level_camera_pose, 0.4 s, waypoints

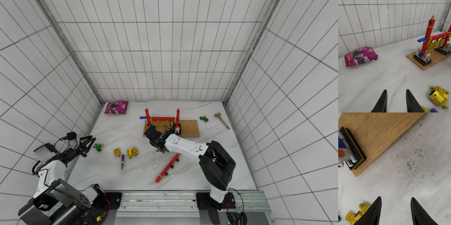R -67 718 333, -14 91 39, 75 35 -56, 42. L -434 601 316, 48 21 85, 87 0 -50, 29. Camera 794, -1 77 64, 100 1 0
R483680333486591539575535444042 L392650329548521585587500450029

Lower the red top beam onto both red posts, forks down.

R497681320496599515577513437043
